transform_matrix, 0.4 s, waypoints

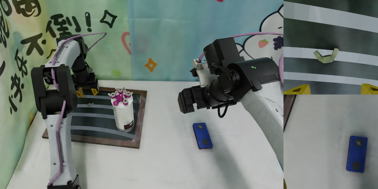R 262 -147 261, 44 13 -89, 29 -96 0, 90. L 426 276 81, -12 -8 -99, 20 -98 6, 46. Camera -118 -2 726, 65 5 -76, 7 -100 -1
right matrix: 0.846 0.294 0.445 0.262 0.262 -0.956 0.133 -0.147 0.464 0.004 -0.886 0.261; gripper: 0.090
left matrix: 0.972 0.202 -0.121 0.426 0.194 -0.978 -0.081 0.276 -0.135 0.055 -0.989 0.081; gripper: 0.046

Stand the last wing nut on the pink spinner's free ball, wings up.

right matrix: 0.846 0.294 0.444 0.263 0.262 -0.956 0.133 -0.147 0.464 0.004 -0.886 0.261
left matrix: 0.927 0.303 -0.220 0.425 0.293 -0.953 -0.077 0.282 -0.233 0.007 -0.972 0.059
